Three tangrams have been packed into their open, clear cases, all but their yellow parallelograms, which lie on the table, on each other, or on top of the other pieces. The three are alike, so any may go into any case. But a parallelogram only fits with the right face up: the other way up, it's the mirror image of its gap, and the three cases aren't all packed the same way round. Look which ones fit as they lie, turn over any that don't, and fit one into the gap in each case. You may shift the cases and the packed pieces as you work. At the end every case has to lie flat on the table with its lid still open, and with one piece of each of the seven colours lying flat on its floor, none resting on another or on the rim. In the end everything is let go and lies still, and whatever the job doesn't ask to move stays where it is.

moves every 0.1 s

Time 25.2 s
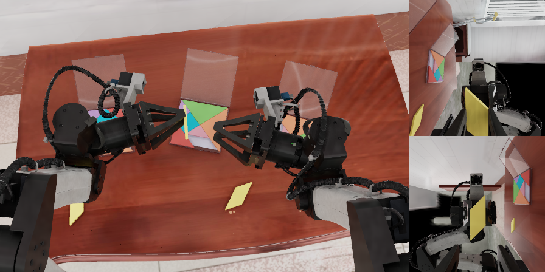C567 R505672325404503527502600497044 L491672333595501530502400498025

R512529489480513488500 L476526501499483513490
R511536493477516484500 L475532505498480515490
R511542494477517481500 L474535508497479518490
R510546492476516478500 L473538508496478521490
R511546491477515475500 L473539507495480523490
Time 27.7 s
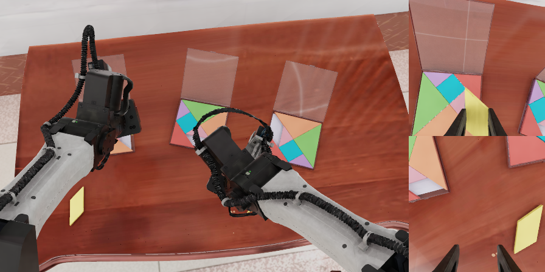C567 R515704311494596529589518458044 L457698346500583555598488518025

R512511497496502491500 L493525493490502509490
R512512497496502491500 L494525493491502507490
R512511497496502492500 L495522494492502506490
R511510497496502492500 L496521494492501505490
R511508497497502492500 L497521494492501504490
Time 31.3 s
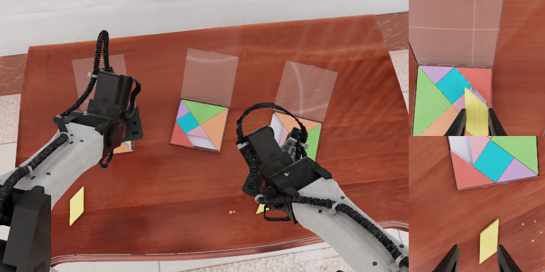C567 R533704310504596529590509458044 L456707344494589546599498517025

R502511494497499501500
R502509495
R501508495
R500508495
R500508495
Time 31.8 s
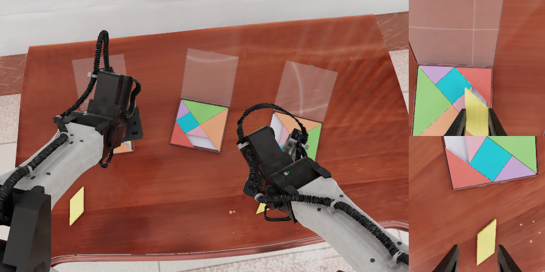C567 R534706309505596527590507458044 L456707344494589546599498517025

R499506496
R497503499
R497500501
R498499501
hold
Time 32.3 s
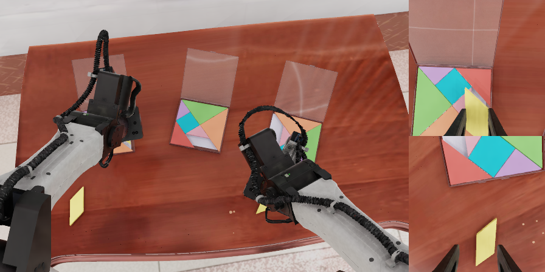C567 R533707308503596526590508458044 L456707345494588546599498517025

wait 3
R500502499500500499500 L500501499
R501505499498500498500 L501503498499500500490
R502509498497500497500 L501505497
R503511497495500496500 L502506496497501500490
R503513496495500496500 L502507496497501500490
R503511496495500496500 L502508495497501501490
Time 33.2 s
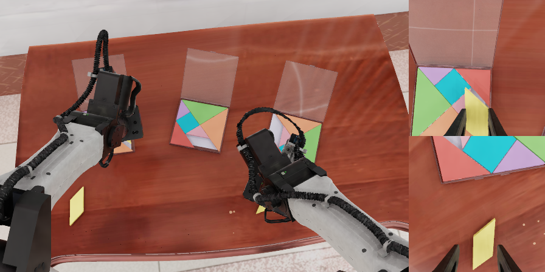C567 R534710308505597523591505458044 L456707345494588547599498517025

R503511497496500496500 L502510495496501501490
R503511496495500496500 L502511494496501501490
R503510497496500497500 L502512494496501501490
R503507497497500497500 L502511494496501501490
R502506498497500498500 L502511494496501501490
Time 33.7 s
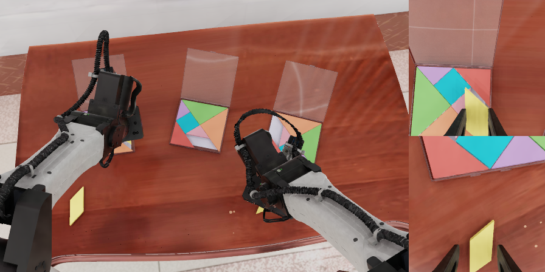C567 R534712307507598519591502458044 L456707345494589546599498517025

R502505497497500498500 L502511494496501501490
R502505498498500498500 L502510495496501501490
R502504498 L502510495496501501490
R502504498 L502509495496501501490
R502503498 L502507495497501500490
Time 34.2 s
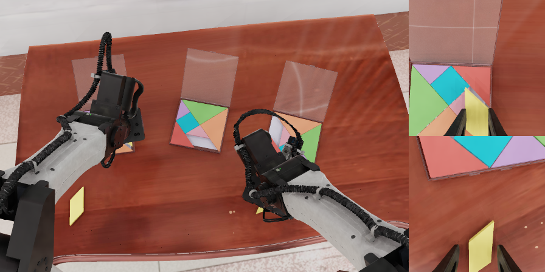C567 R534713307507598518591501458044 L457709344494589544599499516025

R502502498 L501504496
R502501499 L500503497
L499503497
L499502497
L499502497
L499502497
L499502497
L499502497
L499502497
L499502497
L499502497
L499502497
L499502498
L499502498
L499501498
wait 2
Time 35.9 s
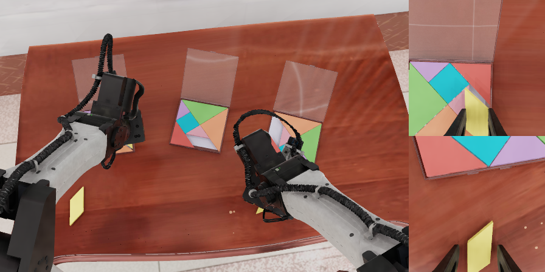C567 R535713306508598518591500458044 L457710343494590543599499516025

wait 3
L500500500
L501500500
L502500498499501501490
L503501497
L504501496498502501490
L506501496
L505501496
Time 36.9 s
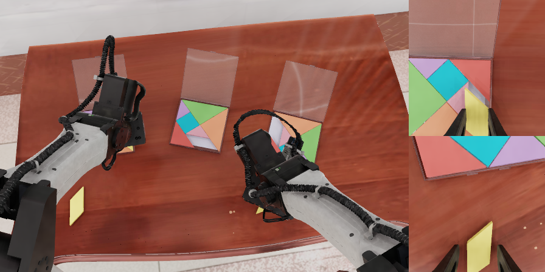C567 R535713306508598518591500458044 L457710342494591542599499515025

L505500497498502500490
L503500497
L503500498
L503499499
L503499500
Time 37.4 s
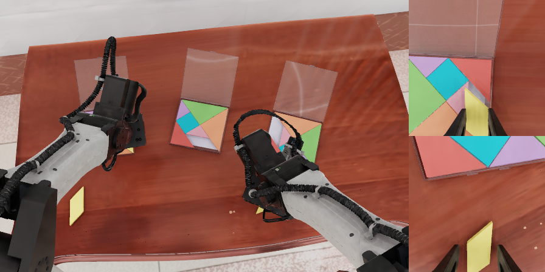C567 R535713306508598518591500458044 L457711341494591540599500515025

L503498501
L503498501
L502498501
L502498502
L501498502
L501498502
L501498503
L501498503
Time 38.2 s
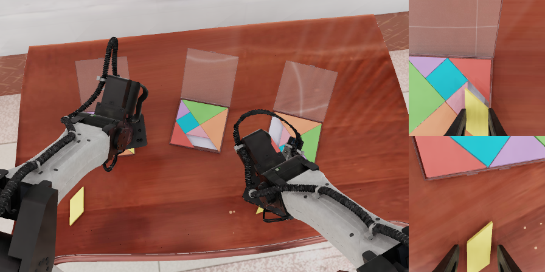C567 R535713306508598518591500458044 L458711341494592540599500514025

L500498502
L500498502
L500498502
L500499502
L500499502
L499499502
L500499502
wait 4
R500500500500500500473 L499500501501499500514
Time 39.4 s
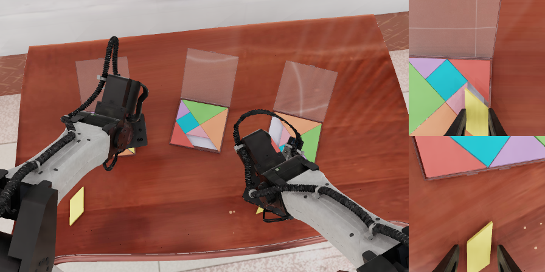C567 R535713306508598518591500458038 L458710341494592540599500514026

R499500500500500500473 L500500501501500500511
R500500500500500500485 L500500501501500500507
R500500500500500500492
R499500500500500500492
R500500500500500500492
R498495502502500501490 L500494502503500500500
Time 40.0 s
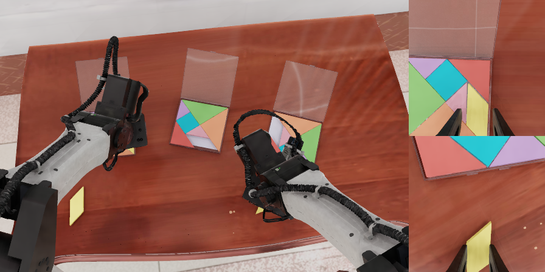C567 R535713306508598518591500458025 L458710341494592540599500514036

R497490504504500502490 L501488504505500499500
R493480509508498505490 L497478499507500499509
R490470514513496508490 L492468494509500498509
R486469516512491508490 L484469482508500499506
R484474516509487506490 L476479468504501500500
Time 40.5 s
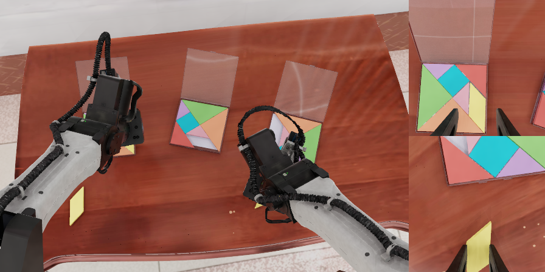C567 R534708309504597526592507462025 L457702341496587549599497513044

R484482513505486504490 L474492463
R481483515504484504490 L473500459497501502500
R478484516503482505490 L474502456496502503500
R476486516503480505490 L472503452495502503500
R476488516502479505490 L472503451494502503500
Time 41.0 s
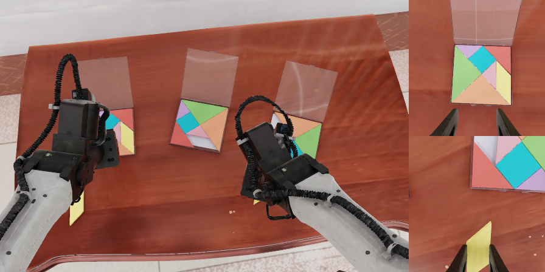C567 R531706311500596527598506480025 L446698328495586551599498513044

R475489517502479505490 L473504451494502502500
R474488518503479506490 L475506450493503502500
R472487520504477506490 L478512449491504501500
R470486521504474506490 L481517449488504500500
R468485523504471506490 L489527456484504499500
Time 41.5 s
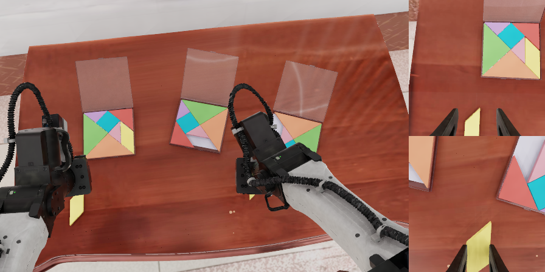C567 R526706315494597525600505505025 L435698315492588547599501514044

R467485523505470506490 L498532464482504497500
R467485522506469506490 L503530472484504497500
R467486521506469507490 L504527476485502497500
R467485522506469507490 L502519480489501498500
R467485522507469507490 L502514483492501498500
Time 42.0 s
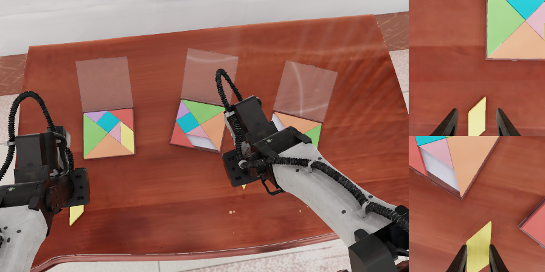C567 R519705320486596523593505536025 L434705310494593536599502511044

R466484522508469507490 L502510485494500498500
R466485521508469508490 L502510485494500498500
R466484522508469508490 L502510485494500498500
R466484522509469508490 L502510485494500498500
R466483522510469509490 L501508486495500498500
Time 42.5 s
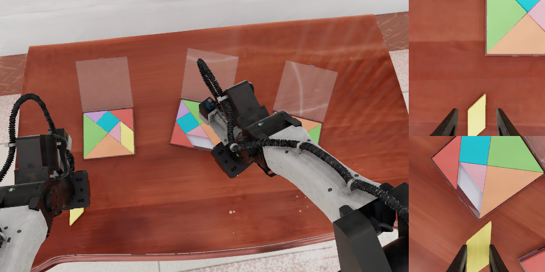C567 R512704327476595521573503568025 L434706308495594534600501510044

R466484521510469509490 L501506490496500499500
R466484521510469509490 L501502495
R466483521511469509490
R466483520511469509490
R466482520512469509490
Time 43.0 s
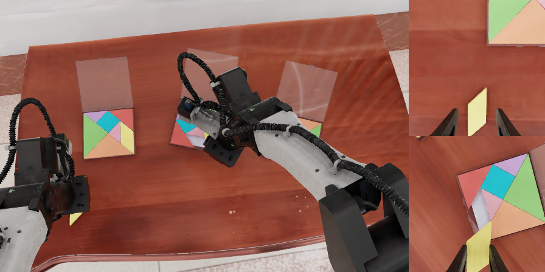C567 R505704332468593519549499587025 L435707306496595531599501510044

R467485519511471509490
R469488517510473509490
R474494512506479508490
R478496509503485508490
R482496507502490508490
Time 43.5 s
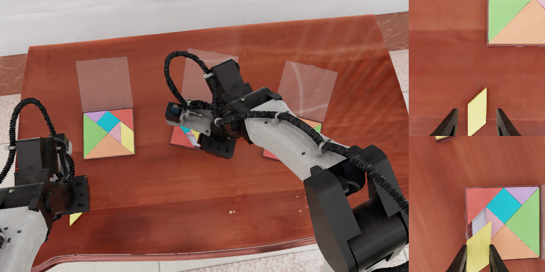C567 R500706335463592515523494597025 L435707306496595531599501510044

R483495507501493508490
R484493507502494508490
R484494507501495507490
R485494507500496507490
R485495506500497507490
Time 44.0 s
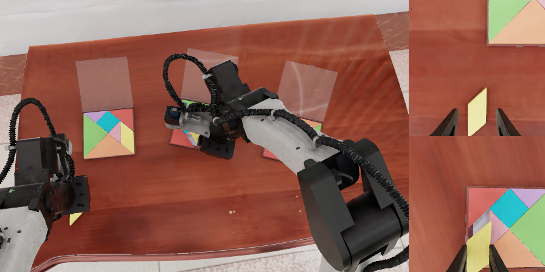C567 R500708335463592512520495598025 L435707306496595531599501510044

R485492506500497508490
R485490506501498508490
R485489506501498508490
R486489506501498508490
R486489506501498508490
R486489506501498508490
R487490505501498507490
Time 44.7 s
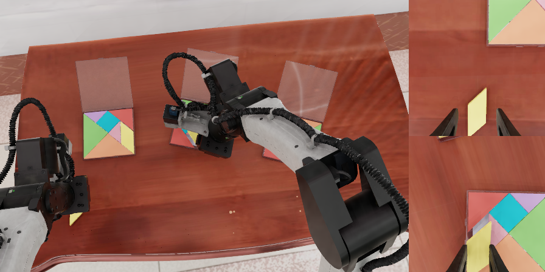C567 R498708336460591512519495598025 L435707306496595531599501510044

R490492504500498505490
R495496502500499503490
hold
R501501499
R501502499
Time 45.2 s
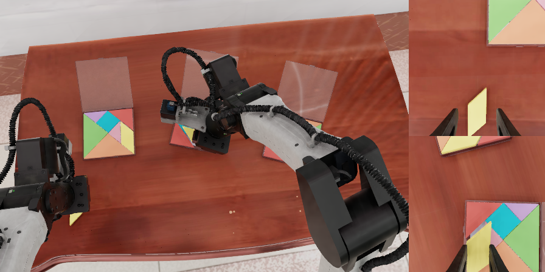C567 R496706337456589512518495598025 L435707306496595531599501510044

R501502499
R501502499
R501502499
R501502499
R501502499
R501502499
R501502499
R501502499
R501502499
R501501499
R501501499
R501501499
R501501499
R502503498499500499490 L499503499499499500500
R503504497498500499490 L500506499497500499500
R503506497498501498490 L500510497495500499500
R503506497497501498490 L501513496494500499500
R503506497497501498490 L501514496493500499500
R503506497497501498490 L501513497494500499500
R503505497498501499490 L500512497494500499500
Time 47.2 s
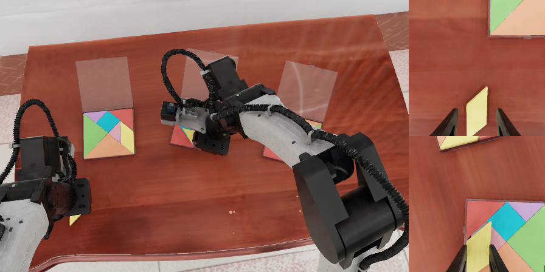C567 R496708337457590511518497598026 L435710304497597525599501510044

R503504497498501499490 L500511497495500499500
R503504497498502499490 L500510498496500499500
R503504497498502499490 L500508499497500499500
R503505497498501499490 L500507500
R503504498 L500506501
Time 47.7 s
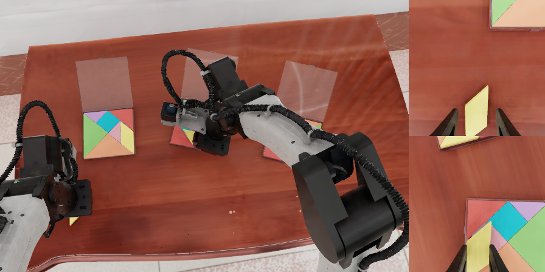C567 R496708337457590510518497598026 L435713303497598521599501510044

R503504498 L500505501
R503503498 L500505501
R503502498 L500505501
R503502498 L500504500
R502502498 L500502500
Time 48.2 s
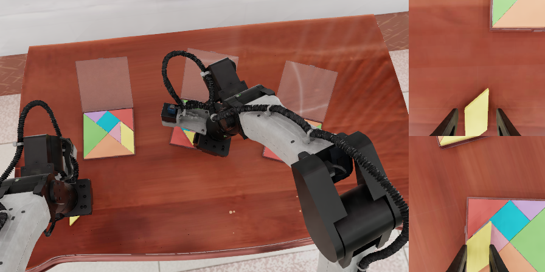C567 R496709336457590510518498598026 L435713304497598520600501510044

R502501499
L501502499
L501502498
L501501498
L501501498
L501501498
L501501498
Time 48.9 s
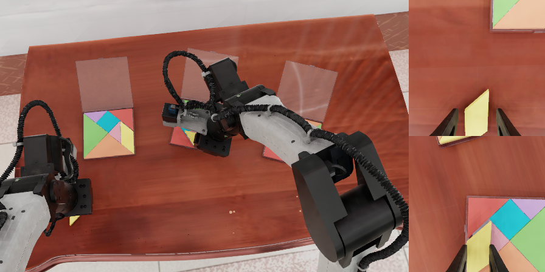C567 R497709336458590510518498598026 L435714304497598520599501510044

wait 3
R501500498498501499490
R502501497
R503501497498501499490
R504501498498501499490
R505501498498501498490
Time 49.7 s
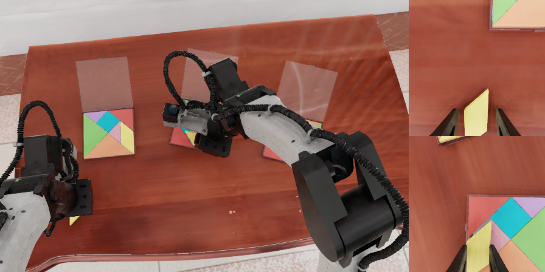C567 R497709336458590509519499598026 L435714304498598520599500510044

R506501498497502498490
R505501498498501498490
R504501499
R503500499
R502500500
R502500500
R502500500
R502500500
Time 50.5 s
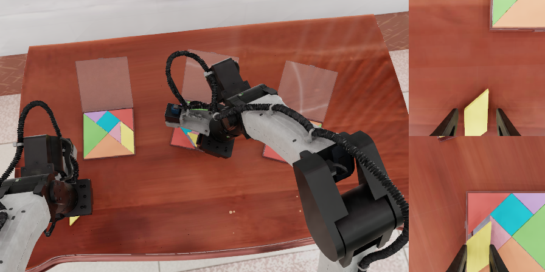C567 R499710335459591508520501598026 L435714304498598520599500510044

hold
hold
hold
hold
R500499502
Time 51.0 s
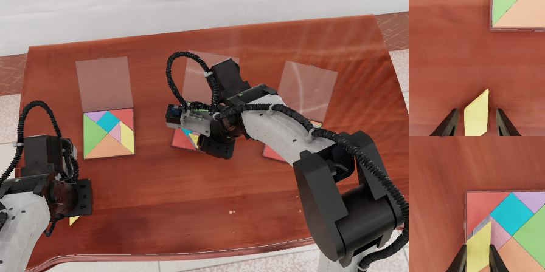C567 R499710335460591507521502598026 L435714304498598520599500510044

R499499502
R499499502
R499498502500500501514 L500500500500500500472
R499498502500500501510 L500500500500500500472
R499498502500500501506 L500500500500500500486
R497498502 L500500500500500500493
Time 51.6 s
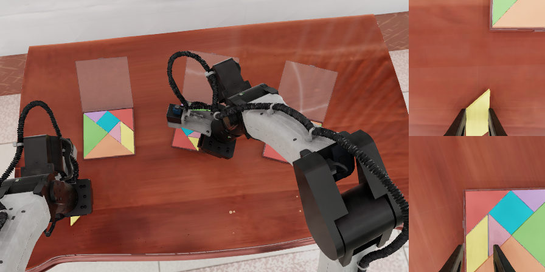C567 R500710335460592507521502598035 L435714304498598520599500510025

R497498501 L500500500500500500492
R498498501 L500500500500500500492
R498499500
R497493501502500502500 L500495502502500501490
R497487502503500502500 L499491505505500501490
R497477503505502505513 L500480510511500501490
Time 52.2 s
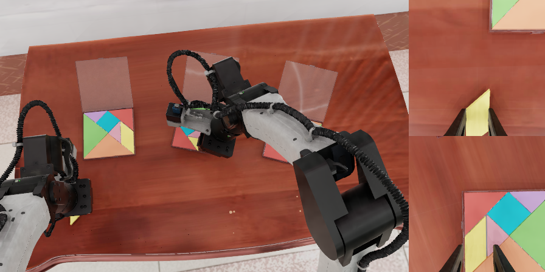C567 R499710335460591507521502598038 L435713304497597522599500510025

R496466503507505508513 L500472514517499501490
R497462502505511512507 L507471514518496496490
R499463498502516516500 L513476511517494491490
R501473494497519518500 L519483509514492484490
R500481492494520519500 L524486509513490480490
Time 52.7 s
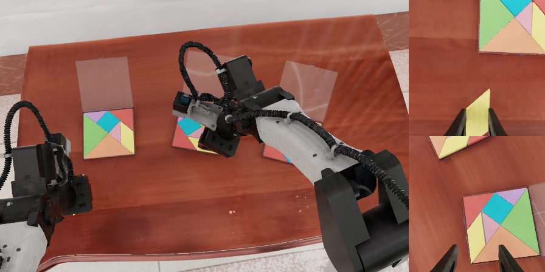C567 R501702335453587514536504593047 L438704307503591541599491513025

R498482492493520520500 L527484511514490477490
R497478492493521521500 L528482513514489475490
R496475494493520523500 L529480516515490474490
R496474495493520523500 L530479518514491473490
R496475495493519523500 L531478518513492472490
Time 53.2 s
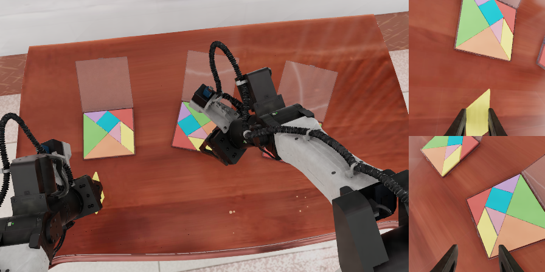C567 R502699332441579518556524579047 L447701308522583551590462523025

R496475494492519523500 L532476519513494471490
R496474494492518524500 L533474518512496470490
R497474494491517524500 L533472518511497470490
R497474493491516524500 L534471518510498470490
R497474493490515524500 L535470518510500469490
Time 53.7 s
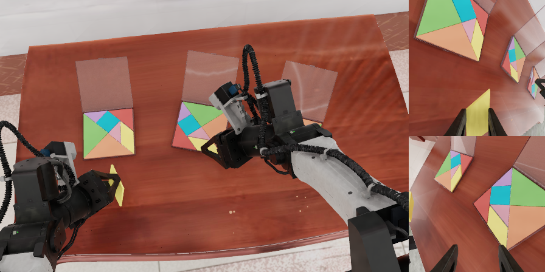C567 R503696329430568522565548558047 L458697310544569557570434527025

R497473492490514524500 L535470517508501469490
R498472492490514524500 L535468516507503469490
R498472492489513525500 L535468515506505470490
R498472492489512525500 L535468514505506470490
R499472491488510525500 L536469513502508470490
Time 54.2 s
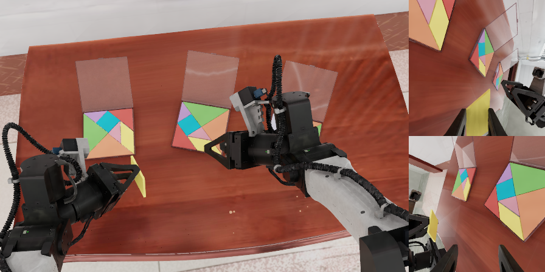C567 R505692326420555526560572533047 L469692313565550557543414527025

R500471490488509524500 L536466514502509471490
R500470489488508524500 L535465513501511472490
R500471488487507524500 L535465510501512472490
R500472487486506524500 L535463509500514473490
R501472487486505523500 L536463507499515474490
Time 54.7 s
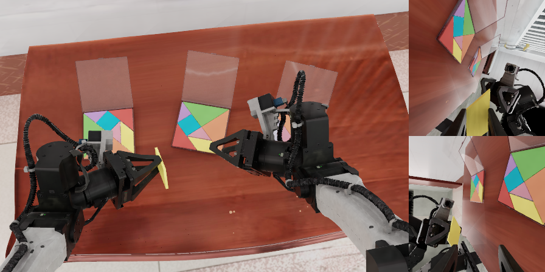C567 R506687323412540527543590507047 L481687315584532544517408534025

R501471486486503523500 L535462507498517476490
R502470485486502522500 L535460508498518478490
R502471484485501522500 L536461508500517481490
R502471482484500521500 L538462509502516484490
R503471482484498520500 L533467507504512488490
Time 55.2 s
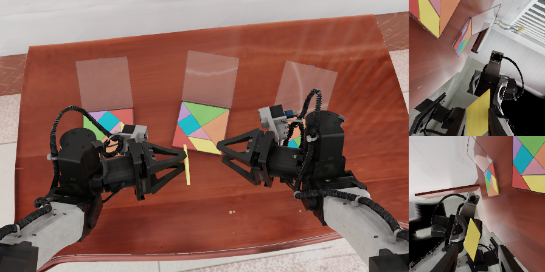C567 R508681319407525526520596480047 L493683316595517525504411546025

R503471481484497519500 L527471507506507491490
R501474481485496517500 L517474507507504494490
R497477480485495515500 L511478508508502495490
R492481483491495511500 L506481509507500497490
R489484486497496508500 L505483509507500497490
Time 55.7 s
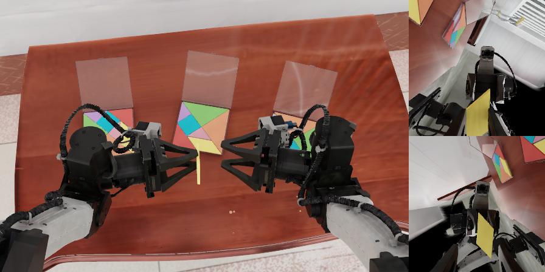C567 R508676317403514522503591458047 L498680315597513521502411546025

R489488488500497506500 L505484508507500498490
R487491487502497504500 L505484508507500498490
R490494490502498503500 L504487507506500498490
R491496492503499502500 L502492506504500499490
R491498494503500502500 L501497504
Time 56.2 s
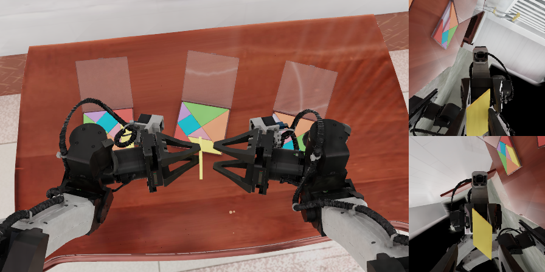C567 R505673315402510518501590457047 L499676317597510520500409541025

R491500495503501501500 L500499502
R494500496503501501500 L500501501
R497499496503502501500
R498500496503502500500
R498500496503502500500
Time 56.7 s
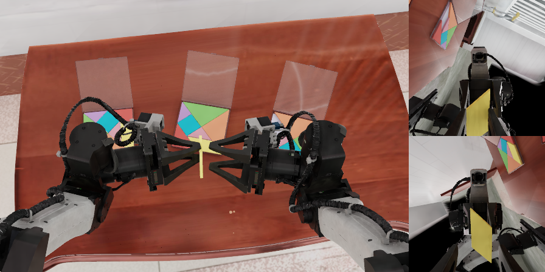C567 R503673314402510517501590456047 L499676317597509520500409541025

R498501495503501500500
R499499496504501501500
R499496498504501501500
R500495499504500501500
R500495500
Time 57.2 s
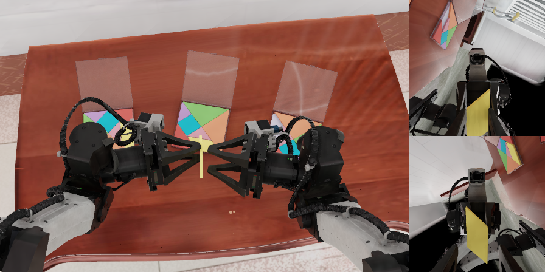C567 R502674313402509518501591458047 L499676317597509520500409541025

R500496500
R500498500
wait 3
R499500500
R498500500
R495501500501499500500
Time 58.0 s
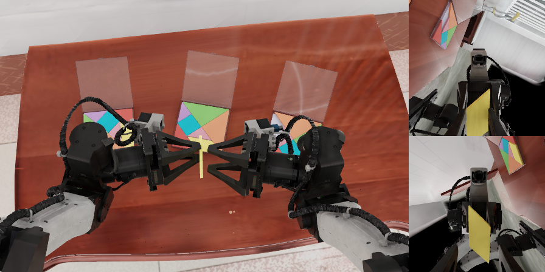C567 R502673313402509518500591459047 L499676317597509520500409541025

R493501500501498500500
R493502500
R493503502
R495504503
R496504504
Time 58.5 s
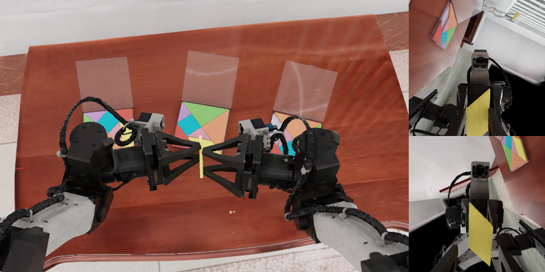C567 R500672312402508516501592462047 L499676317597509520500409540025

R497504504
R498504504
R498505504
R498505504
R499503503
